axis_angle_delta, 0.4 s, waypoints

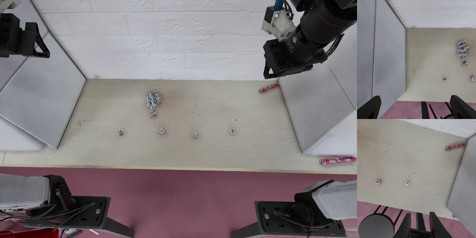R 264 -211 267, 37 3 -93, 25 -97 6, 26. L 274 360 312, 50 3 -87, 2 -100 -2, 92. Camera -83 -5 556, 59 3 -81, 3 -100 -2

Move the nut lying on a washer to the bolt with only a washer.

right position: -0.9 8.3 -7.9; rotation: -0.22 0.30 0.93 30.3; gripper: 2.6
